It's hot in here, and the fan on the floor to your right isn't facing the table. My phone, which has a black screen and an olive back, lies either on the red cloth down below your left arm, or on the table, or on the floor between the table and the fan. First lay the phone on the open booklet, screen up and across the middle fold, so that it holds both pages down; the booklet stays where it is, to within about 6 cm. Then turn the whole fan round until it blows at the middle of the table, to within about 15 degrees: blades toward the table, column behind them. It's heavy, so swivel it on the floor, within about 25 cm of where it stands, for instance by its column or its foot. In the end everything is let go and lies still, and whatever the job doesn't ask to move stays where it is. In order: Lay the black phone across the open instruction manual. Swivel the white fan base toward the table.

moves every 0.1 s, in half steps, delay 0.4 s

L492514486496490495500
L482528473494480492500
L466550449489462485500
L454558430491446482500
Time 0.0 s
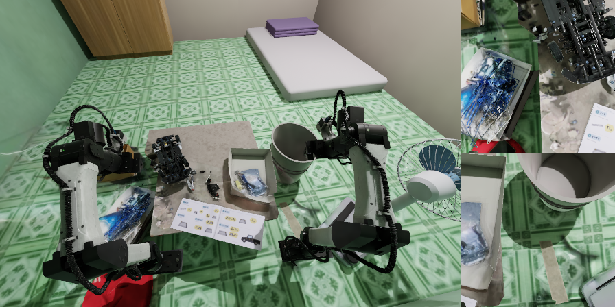C552 R582638356493589546600504507094 L403638343497589546600499509094

L447558424492438482500
L445558425495434483500
L443560430496432484500
L445562434494432485500
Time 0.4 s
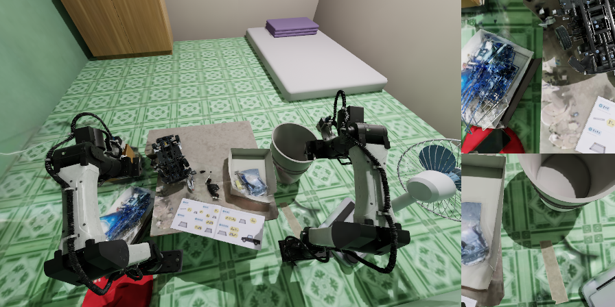C552 R582638356493589546600504507094 L399646338496592539598496520094

L445560434495432487500
L442558433495432489500
L441560429496430491500
L442558429495430493500
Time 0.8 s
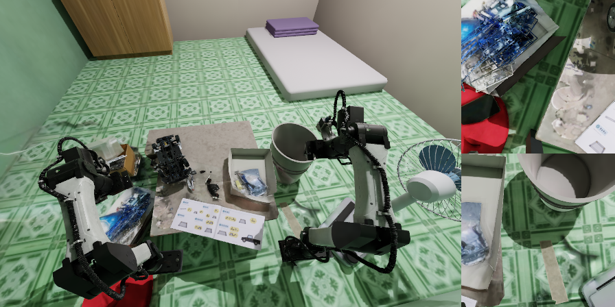C552 R582638356493589546600504507094 L390657325493595529585490552094

L444558428495430493500
L443558426494430496500
L446560423494430496500
L448566422491430495500
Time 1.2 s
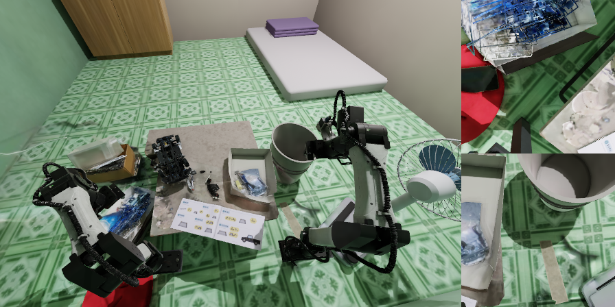C552 R582638356493589546600504507094 L382668315493597522564488576094

L452570420492428492500
L455572421492428492500
L458574420492428492500
L463574420492428492500
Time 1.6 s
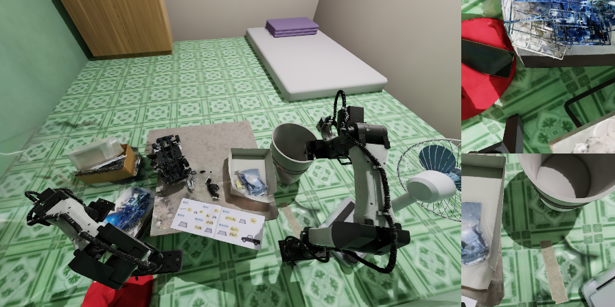C552 R582638356493589546600504507094 L373679301490598515528488595094

L465578421493426494500
L471578423493426494500
L475582428495426493500
L479584433495426493500
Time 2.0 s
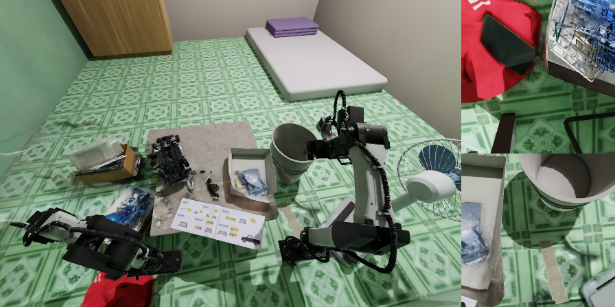C552 R582638356493589546600504507094 L367691289492599508491492599094

L483590442498424494500
L486594450498424494500
L489590463498428496500
L490584472500432496500
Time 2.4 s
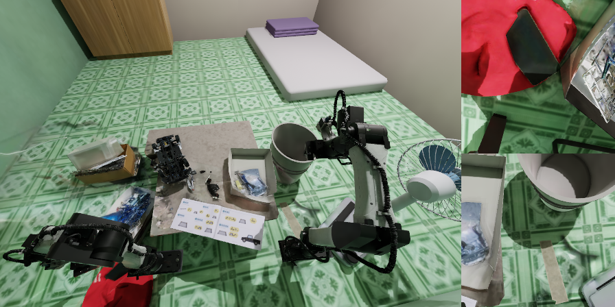C552 R582638356493589546600504507094 L363704278495600503455495589094

L493562483499448498500
L495544489500460500500
L500524494500474500500
L506514493501482497500
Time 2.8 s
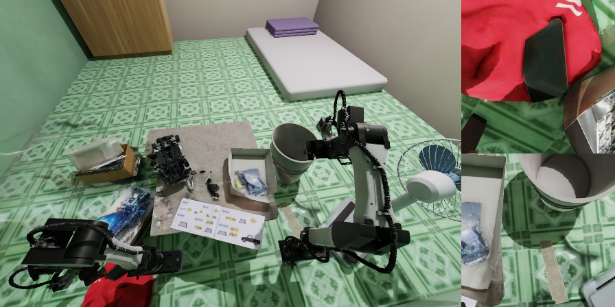C552 R582638356493589546600504507094 L361718271499600502427498569094

L511510495500488496500
L516508496501492493500
L518510497501494491500
L520508496501494491500
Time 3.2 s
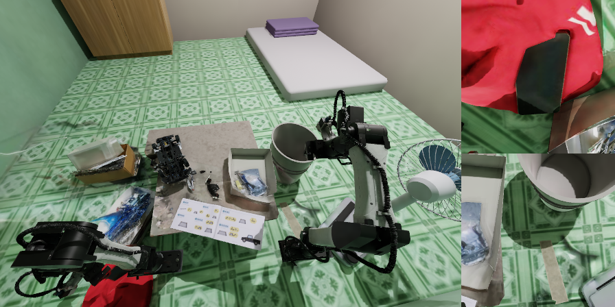C552 R582638356493589546600504507094 L359724270497600501417496555094

L518508497501496491500
L516504498501498493500
L513502499
L512500502
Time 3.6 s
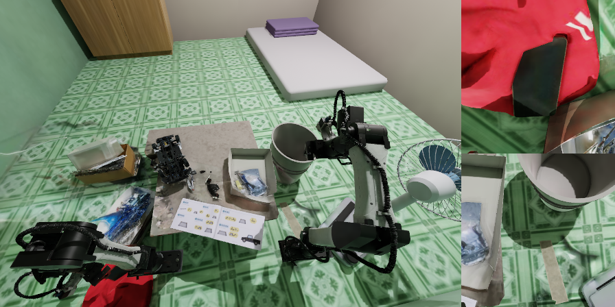C552 R582638356493589546600504507094 L359725270496600501415496553094

L510500502
L507500501
L505500502
hold
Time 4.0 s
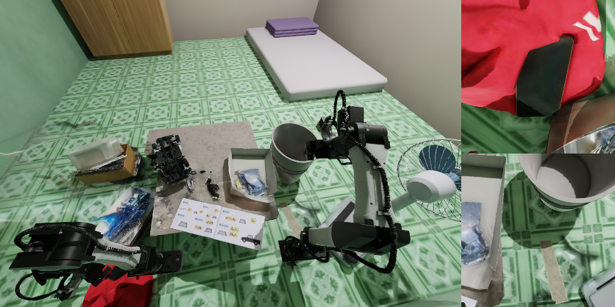C552 R582638356493589546600504507094 L360726269498600501414497552094

hold
hold
hold
L501512513497502499500
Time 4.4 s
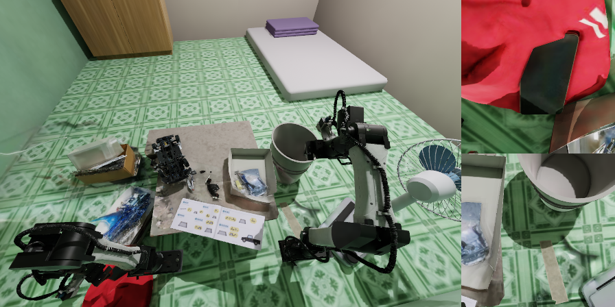C552 R582638356493589546600504507094 L361726269499600502414499552094

L504522524496504495500
L506548536495504493500
L502566540494506496500
L497596536493504499500
L491616532491502504500
L481616521492502508500
L473606513493500514500
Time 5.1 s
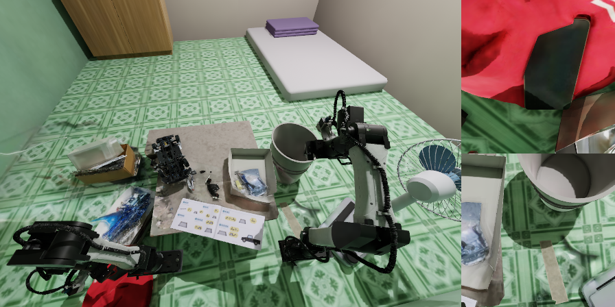C552 R582638356493589546600504507094 L364730273506600501416504554094

L461578505495498519500
L455558501494498522500
L452536500496500521500
L454522499495500519500
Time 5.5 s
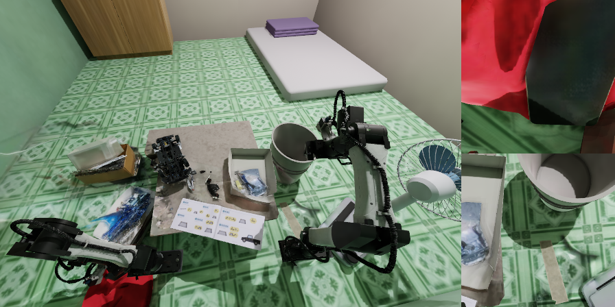C552 R582638356493589546600504507094 L369746278516599499419513557094

L459512500496502517500
L461506501495502515500
L467504499496500512500
L471502499496500510500
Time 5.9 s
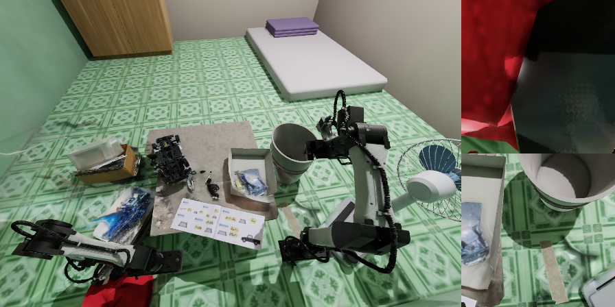C552 R582638356493589546600504507094 L370758278514599499418512556094

L473502498495502509500
L473502498495502509500
L476502499495500509500
L487502499496500506500
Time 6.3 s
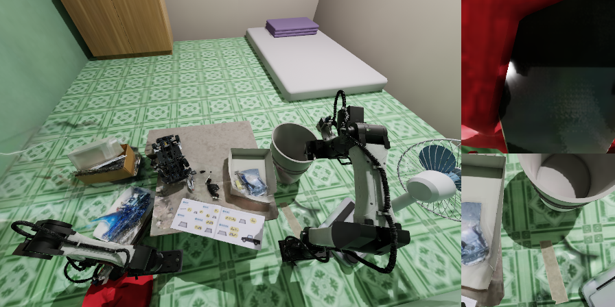C552 R582638356493589546600504507094 L368758279511599499417509556094

L496502500
hold
hold
hold
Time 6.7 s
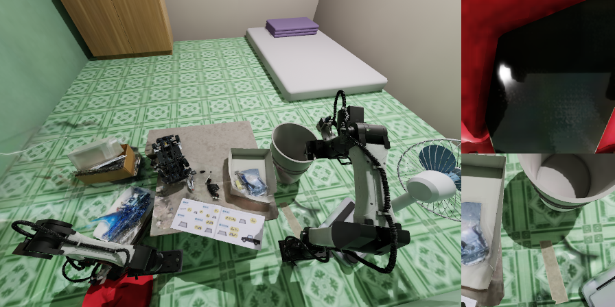C552 R582638356493589546600504507094 L365759278507600498417508556094

hold
L500504500
L500510500
L500516500
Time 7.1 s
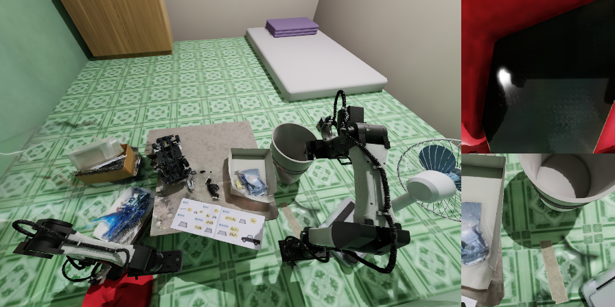C552 R582638356493589546600504507094 L365759278507600497417507556094

L500518500
L498516501
L498516501
L498512501
L500508500
hold
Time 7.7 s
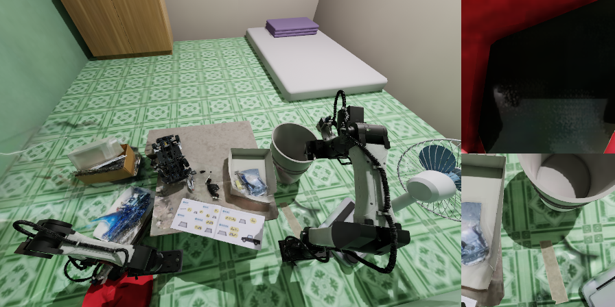C552 R582638356493589546600504507094 L365761278507600496417508556094

hold
L500502500502500499460
L500502500502500499460
L498502501502500499460
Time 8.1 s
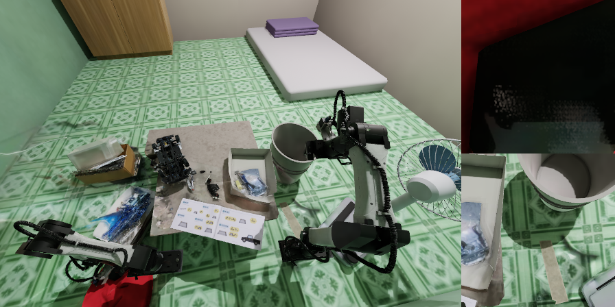C552 R582638356493589546600504507094 L365763278507600496417508556094

L496502502503502501460
L496502502503502501460
L496502502503502501460
L497500503
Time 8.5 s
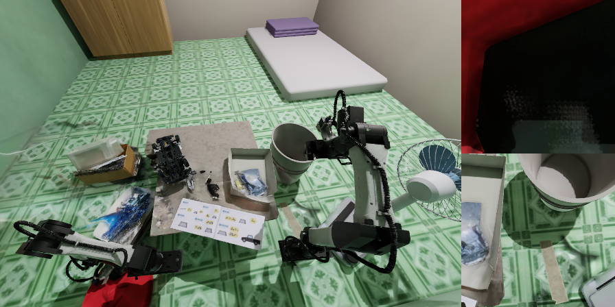C552 R582638356493589546600504507094 L366763278507600496417508556076

L497500503
L497500503
L497500503
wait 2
L496494502
L498488501
L497474497
L496458495
L494414485
L494374474
L501348467488512498490
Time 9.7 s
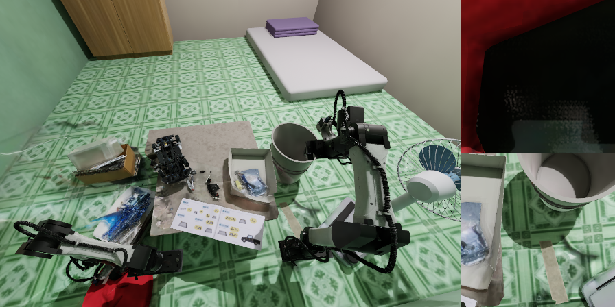C552 R582638356493589546600504507094 L366763278507600496417508556076

L516348465479528496490
L541358472469544489490
L556366473462552486490
L562372483462560486490
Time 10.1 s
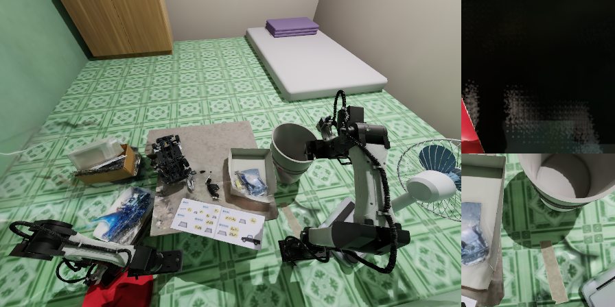C552 R582638356493589546600504507094 L362756278503600498418504558076

L561376486462562487490
L560384493463564489490
L558390500466566490490
L557400511468568491490
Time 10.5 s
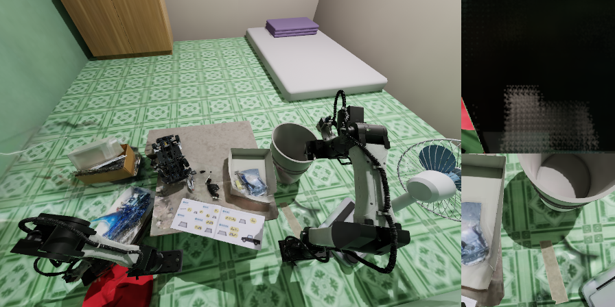C552 R582638356493589546600504507094 L358731277495599490432504573076

L550402516472568494490
L545408525475566497490
L540410529478566500490
L541418535483566501490
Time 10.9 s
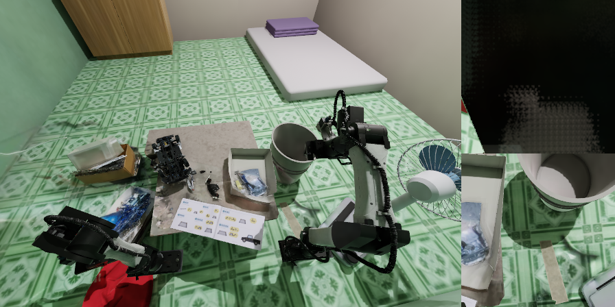C552 R582638356493589546600504507094 L362717280491598482457512590076

L541422537485566500490
L545428542487566501490
L547432546489566500490
L550438547492564501490
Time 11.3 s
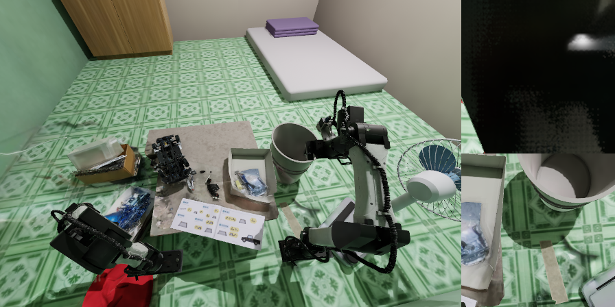C552 R582638356493589546600504507094 L369705289484597480499520598076

L552442548496562500490
L557446550497562499490
L563448552498564496490
L570452553500564496490
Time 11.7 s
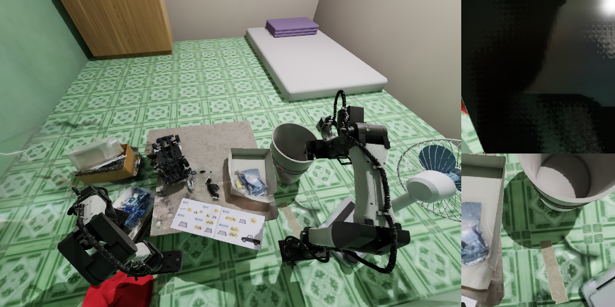C552 R582638356493589546600504507094 L375699299480597484532522592076

L573454552501562493490
L580458547503562492490
L584460545502562490490
L589466541501562491490
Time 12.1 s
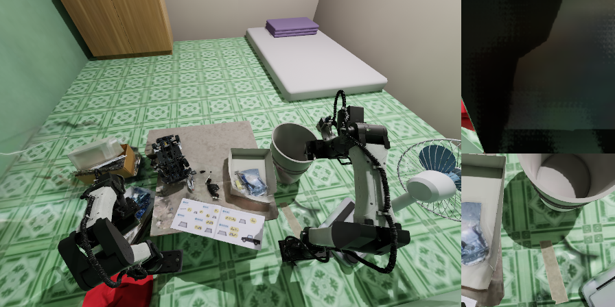C552 R582638356493589546600504507094 L385693312478597492567522571076

L591468538500562489490
L594474533498560490490
L597476529497560488490
L601478523495562489490
